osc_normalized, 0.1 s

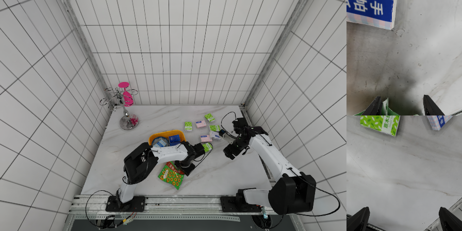R 248 -286 143, 16 -1 -99, 63 -77 11, 93. L 173 -11 34, -3 1 -100, -68 -73 1, 55. Camera -120 48 890, 65 1 -76, 0 -100 -1

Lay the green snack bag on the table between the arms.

[0.000, 0.000, 0.000, 0.000, 0.000, 0.000, -0.98, 0.000, -0.003, 0.033, 0.000, 0.000, 0.000, -0.17]
